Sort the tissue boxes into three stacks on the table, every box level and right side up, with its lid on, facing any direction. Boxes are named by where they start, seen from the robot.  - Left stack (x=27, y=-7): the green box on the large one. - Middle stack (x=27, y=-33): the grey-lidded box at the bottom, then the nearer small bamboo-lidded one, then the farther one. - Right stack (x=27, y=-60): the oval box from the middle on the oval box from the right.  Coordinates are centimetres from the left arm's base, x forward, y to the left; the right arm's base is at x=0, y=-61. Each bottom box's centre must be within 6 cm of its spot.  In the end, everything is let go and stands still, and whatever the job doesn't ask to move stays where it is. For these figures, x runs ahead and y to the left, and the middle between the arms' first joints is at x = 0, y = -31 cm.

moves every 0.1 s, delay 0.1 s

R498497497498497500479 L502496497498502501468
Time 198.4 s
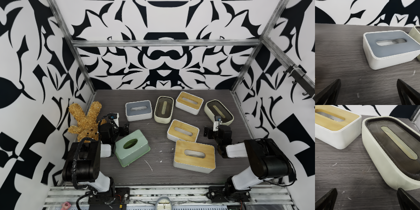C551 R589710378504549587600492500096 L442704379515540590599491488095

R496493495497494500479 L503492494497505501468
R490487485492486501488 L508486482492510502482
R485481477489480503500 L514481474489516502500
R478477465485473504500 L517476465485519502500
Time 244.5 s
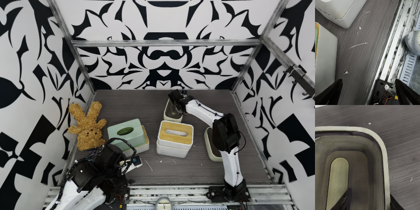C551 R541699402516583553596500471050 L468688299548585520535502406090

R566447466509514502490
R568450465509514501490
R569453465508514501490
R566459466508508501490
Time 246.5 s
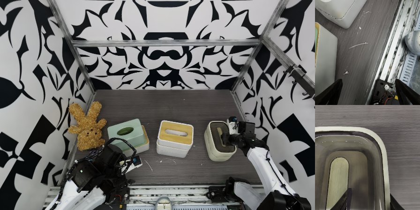C551 R598695352499581558600500501050 L468688299548585520535502406090

R498506495
R498506495
R498506495
R498506495
R498506495
R497499498501499500514
R496493501504498500514
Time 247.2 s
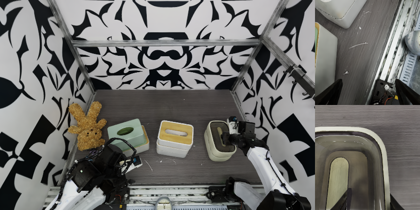C551 R598695352499581558600500501051 L468688299548585520535502406090

R496486495503497500512
R496480490503497500500
R494467476502496501500
R494455466501496501500
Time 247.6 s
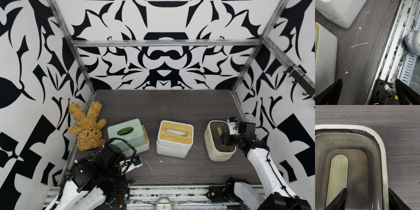C551 R599694350500581558600500501063 L468688299548585520535502406090

R494450463501496501500
R492455462500496501500
R491466458497496502527
R491471454495495502527
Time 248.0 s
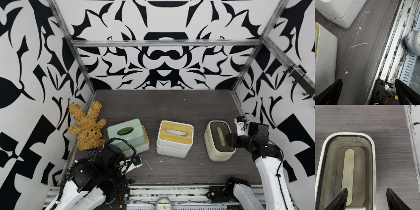C551 R599678342501579562600498500069 L468688299548585520535502406090

R494477462496497502515
R495481472497498502500
R493490483498497502500
R492495490499497502500
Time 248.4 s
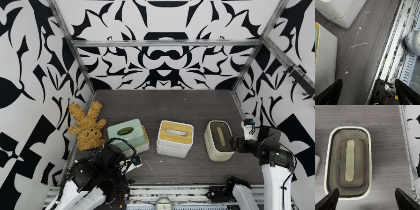C551 R601671333503580560600498498090 L468688299548585520535502407090

R492496494500496502500
R493495496501496502500
R493494497502497501500
R493493498502497501500
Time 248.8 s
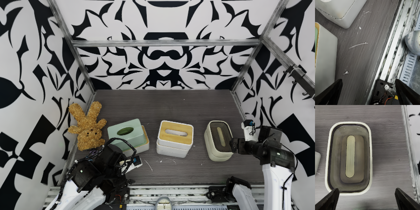C551 R600672331502582558600499498090 L468688299548585520535502407090

R494493499503497501500
R495494499503498501500
R497497499
R498499500
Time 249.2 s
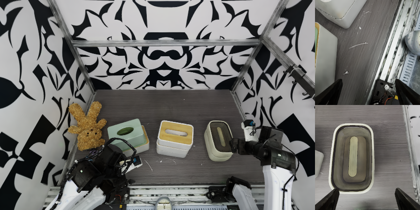C551 R599670331500581559600500500090 L468688299548585520535502407090

R500500500
hold
hold
hold
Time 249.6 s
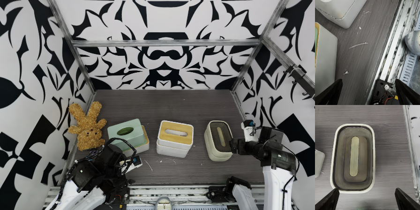C551 R599670331499580560600501500090 L468688299548585520535502407090

hold
hold
hold
hold
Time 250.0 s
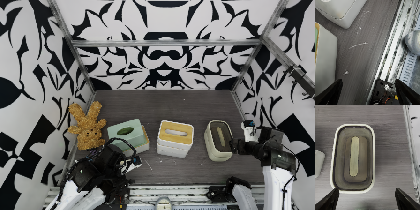C551 R599670331499580560600501500090 L468688299548585520535502406090

hold
hold
hold
hold
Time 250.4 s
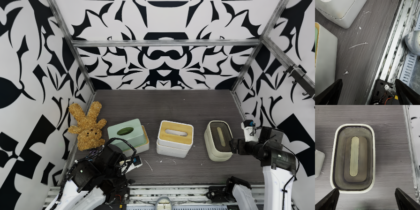C551 R599670331499580560600501500090 L468688299548585520535502406090

hold
